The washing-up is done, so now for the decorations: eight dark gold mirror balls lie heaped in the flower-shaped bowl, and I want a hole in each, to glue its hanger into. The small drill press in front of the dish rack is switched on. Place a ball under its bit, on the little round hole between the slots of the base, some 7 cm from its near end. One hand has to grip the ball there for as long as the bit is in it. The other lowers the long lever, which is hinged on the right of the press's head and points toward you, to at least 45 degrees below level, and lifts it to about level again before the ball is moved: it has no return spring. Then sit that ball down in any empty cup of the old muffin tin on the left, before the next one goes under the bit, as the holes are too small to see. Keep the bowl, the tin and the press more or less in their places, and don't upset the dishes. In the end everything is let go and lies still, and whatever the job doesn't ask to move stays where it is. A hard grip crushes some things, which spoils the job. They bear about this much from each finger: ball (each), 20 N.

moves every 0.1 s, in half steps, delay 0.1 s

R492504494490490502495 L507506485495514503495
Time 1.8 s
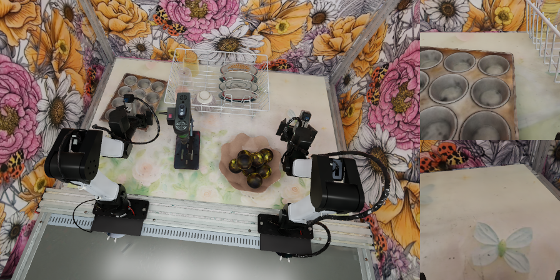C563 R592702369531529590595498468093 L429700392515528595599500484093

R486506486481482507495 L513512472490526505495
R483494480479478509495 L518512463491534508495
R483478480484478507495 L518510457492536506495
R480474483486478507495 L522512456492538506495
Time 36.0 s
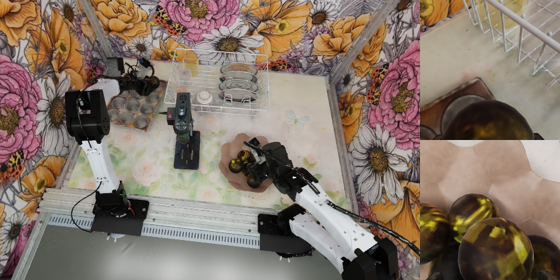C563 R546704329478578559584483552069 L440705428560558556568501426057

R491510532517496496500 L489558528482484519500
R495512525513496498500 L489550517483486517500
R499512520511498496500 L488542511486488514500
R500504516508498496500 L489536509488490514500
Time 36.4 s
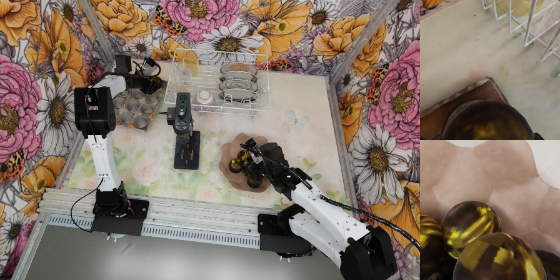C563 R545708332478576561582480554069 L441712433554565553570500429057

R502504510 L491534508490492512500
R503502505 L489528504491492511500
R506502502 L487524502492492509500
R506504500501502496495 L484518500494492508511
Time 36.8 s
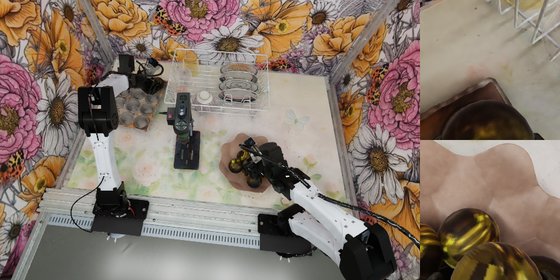C563 R545708334477574563581479554069 L442714434552567552571500430057

R506504500501502496495 L484516500496494507511
R506502500501502496495 L486516501496494507507
R504502501500502497495 L486516501496494507500
R504502501501500498495 L487514500495494506500
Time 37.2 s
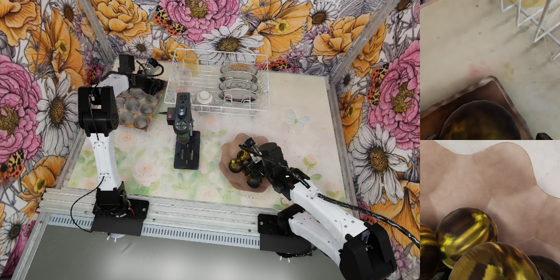C563 R545708334478574563582478554063 L441715435551568552572500430067

R503502500500500500495 L490512499496496505500
R501502498500500500495 L493506499
R501502498498500499495
hold
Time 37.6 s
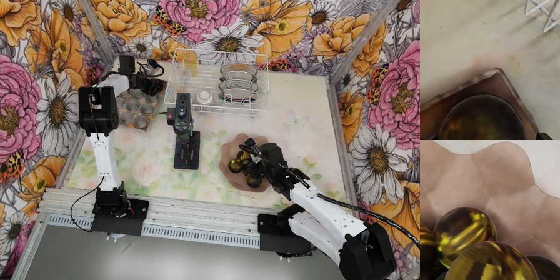C563 R545708334479574564581478553057 L440717434548571552573500432067

hold
hold
R497492497500502503500 L498488493500504497500
R491484498503502505500 L496480483500506497500
R484468497508502509500 L491460477501512493500
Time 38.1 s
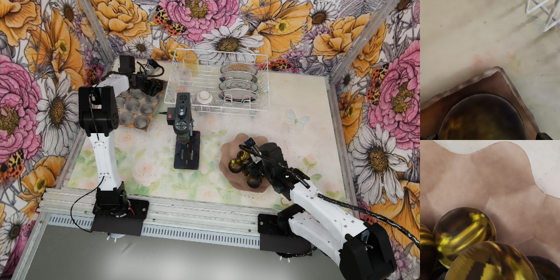C563 R545708334479574564582478553056 L440717434548571551573500432067

R476454501513504516500 L485438471503514490500
R465436501519502521500 L479412466507518485500
R459424505520502525500 L479388466514522483500
R456414505522502527500 L483374467518524481500
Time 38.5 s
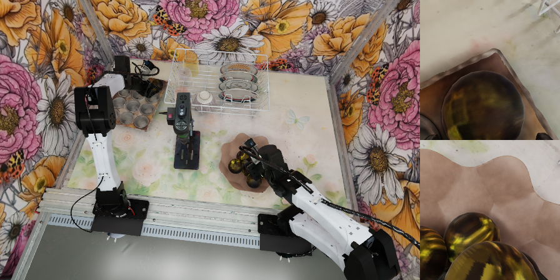C563 R543704332476570567583479552056 L436715430552571547571496430067

R457408508524504528500 L486374467520526480500
R467422511519504521500 L499402473514522483500
R478442513514504517500 L508430478510516488500
R488458514510504513500 L516452482508512491500
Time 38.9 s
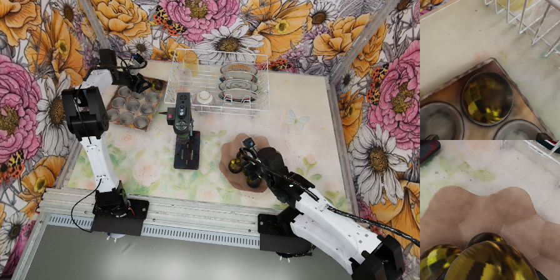C563 R538697332470563572584482551056 L431703428559565548566495425067

R488462511509504511500 L514460483506510492500
R488462511509502511500 L514458486508508494500
R488462511509502511500 L513460488508508494500
R488466511508500509500 L512464489507506495500
